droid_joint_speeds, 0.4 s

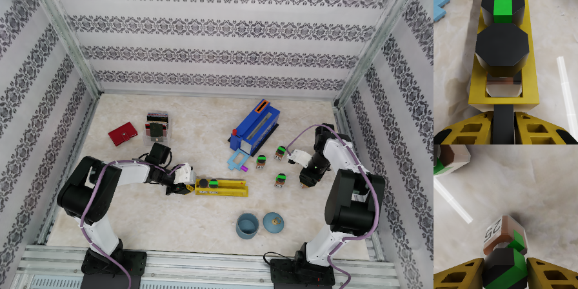R joints -9 102 71 -59 0 -65, 308 -351 69, -1 0 -100, 83 -56 0, 30. L joints -21 103 45 -9 46 60, 272 78 30, 1 -76 -65, -100 -1 -1, 12. Camera -121 -27 954, 53 2 -85, 5 -100 1

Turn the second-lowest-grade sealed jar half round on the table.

[0.00, 0.01, 0.01, -0.01, 0.00, -0.08, 1.00, 0.00, 0.00, 0.00, 0.00, 0.00, 0.00, 1.00]
